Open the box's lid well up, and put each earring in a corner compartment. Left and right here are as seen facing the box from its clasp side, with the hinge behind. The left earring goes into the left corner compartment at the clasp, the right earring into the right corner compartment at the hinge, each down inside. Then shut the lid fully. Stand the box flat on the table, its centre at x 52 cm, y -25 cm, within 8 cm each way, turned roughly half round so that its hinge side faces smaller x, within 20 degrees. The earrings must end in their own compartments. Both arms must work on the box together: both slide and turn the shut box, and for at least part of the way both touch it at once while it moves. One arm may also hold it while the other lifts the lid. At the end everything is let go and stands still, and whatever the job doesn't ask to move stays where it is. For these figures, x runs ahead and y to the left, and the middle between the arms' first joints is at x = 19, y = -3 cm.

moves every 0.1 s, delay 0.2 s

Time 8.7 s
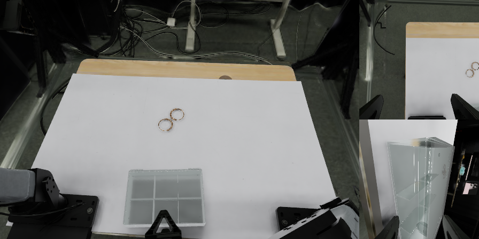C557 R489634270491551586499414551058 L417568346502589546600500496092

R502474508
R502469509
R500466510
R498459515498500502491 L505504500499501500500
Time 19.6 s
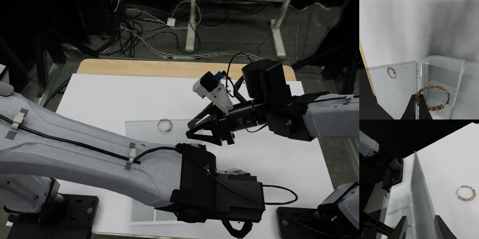C557 R503612315408538494513546588037 L505625297502584554503554416006

L496530500500499506494
L494528500500499505494
L492528500500499505494
L491526500500499505494
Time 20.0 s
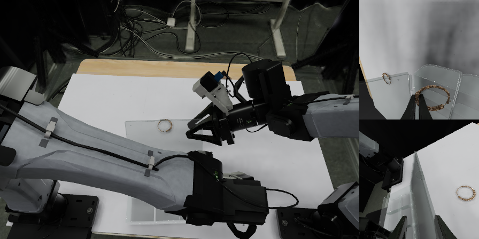C557 R503612315408538494513546588037 L508630297502584554503554416006

L489526500499498506494
L488526499499498507494
L489526499499499507494
L489526499499499507494
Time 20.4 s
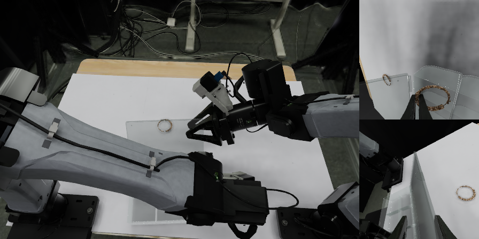C557 R503612316408538494513546588037 L508630297503584555503555416006

L488526499499498507494
L489526499499499507494
L489526499499499507494
L488521499499498507494
L489516499499499507494
L489509499499499507494
L490502499499499506494
L489499500499498505494
L490497500
L488500501
L486501502
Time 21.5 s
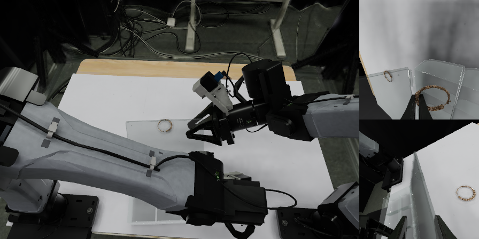C557 R503612316408538494513546588037 L506629297499583555501555417006

L488509502
L492517500
L497522499
L497525498499500503494
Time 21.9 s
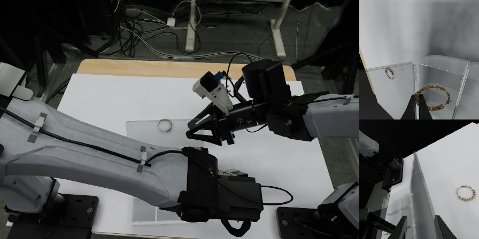C557 R503612316408538494513546588037 L504628298500584555502555416006

L493529498499500505494
L490529498499500506494
L489525498499500507494
L489520499499500506494
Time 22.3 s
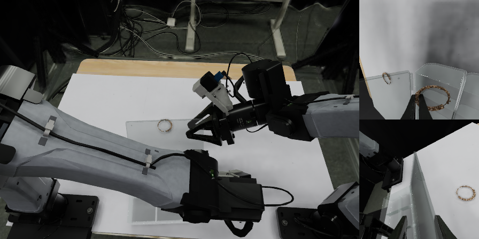C557 R503612316408538494513546588037 L507631298502584555504555416006

L489518498499500506494
L489517498499500506494
L489517498499500506494
L489517498499500506494
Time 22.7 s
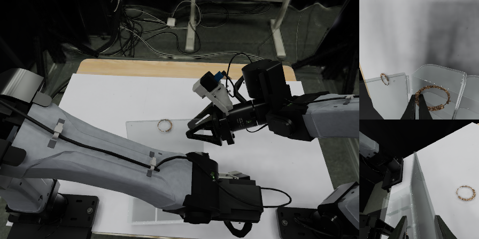C557 R503612316408538494513546588037 L507632298502584555504555416006

L491514498499500504494
L496508498
L498503499
L499502499
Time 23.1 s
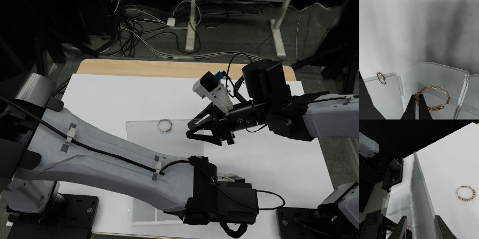C557 R503612316408538494513546588037 L504636298498584555501555416006

L499502499
L499502499
hold
hold
hold
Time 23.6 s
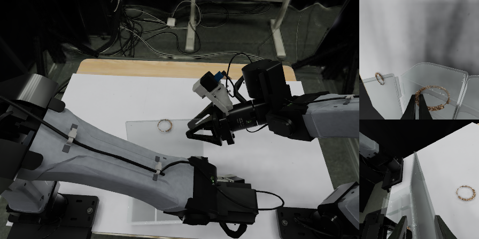C557 R503612316408538494513546588037 L504636298498584554501554416006

hold
L501502500
L503505500
L503504500500500500514
L503501500500500500509
L503498500500500499505
L503497501
L504497501
